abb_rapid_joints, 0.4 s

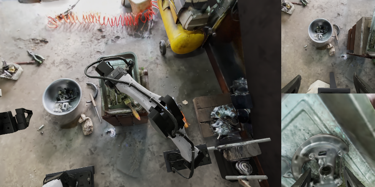R joints 37 135 116 -58 22 76, 448 -31 394, 40 -15 -91, -64 -75 -16, 53. L joints 13 77 99 -85 6 12, 275 338 643, 48 1 -88, 0 -100 -1, 92. Camera 109 -66 1156, 31 -6 -95, -18 -98 0
T_ROB_R: MoveAbsJ [36.5,134.6,116.0,-57.9,21.7,76.4], vmax, fine, tool0;
T_ROB_R: g_MoveTo 53.3;
T_ROB_L: MoveAbsJ [13.4,77.0,99.5,-84.5,6.3,12.2], vmax, fine, tool0;
T_ROB_L: g_MoveTo 91.8;

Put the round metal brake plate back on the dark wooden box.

T_ROB_R: MoveAbsJ [36.5,135.1,115.1,-57.0,21.7,76.5], vmax, fine, tool0;
T_ROB_R: g_MoveTo 53.8;
